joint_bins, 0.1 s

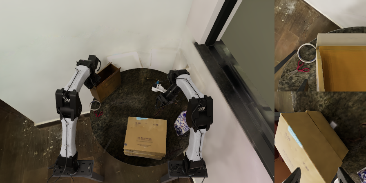R joints 10 120 100 -86 -32 -32, 325 -163 238, -32 49 -81, 50 -64 -59, 56. L joints -8 137 126 -73 -8 -58, 492 264 196, 13 13 -98, 76 -65 1, 39. Camera -116 -15 1114, 53 -2 -85, 0 -100 2

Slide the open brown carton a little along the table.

128 128 128 128 128 128 153 128 128 129 128 128 128 108
